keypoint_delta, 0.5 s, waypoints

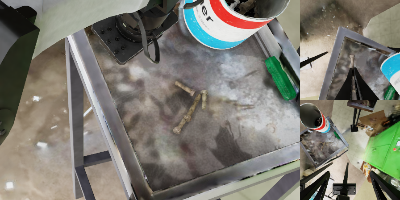R 351 390 195, 13 88 46, 97 -1 -25, 95. L 35 614 433, -10 94 32, 74 -15 65, 7. Camera 692, 10 87 48, 99 -12 0

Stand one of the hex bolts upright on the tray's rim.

R500500500 L436445493604494437628495436
